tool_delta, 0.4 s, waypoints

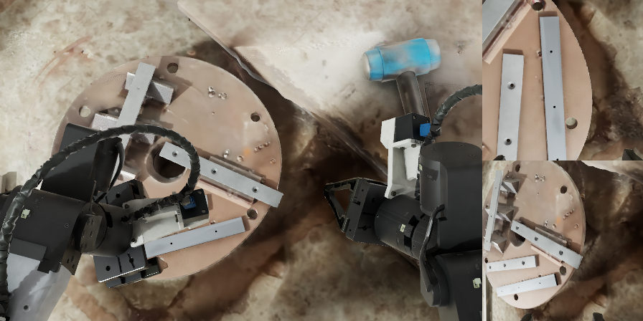R 123 816 182, -50 73 46, 82 57 -1, 37. L -110 864 138, 38 92 6, 24 -3 -97, 70. Camera 1049, 0 96 27, 100 0 0

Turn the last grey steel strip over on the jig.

done
